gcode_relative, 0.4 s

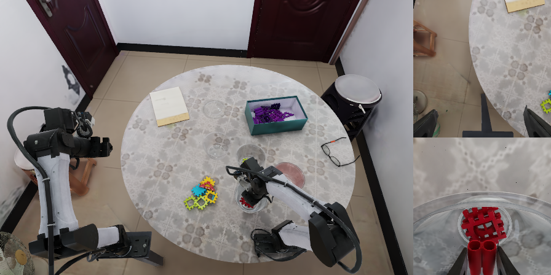R 168 -211 59, 5 8 -100, 64 -77 -3, 30. L 271 356 319, 47 -1 -88, 3 -100 3, 92. Camera -136 -34 980, 56 0 -83, -2 -100 -2

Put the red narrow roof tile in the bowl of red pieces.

T1 G91 G1 X-0.5 Y0.1 Z-0.3 A-0.2 B0.1 C-0.3 S13.4
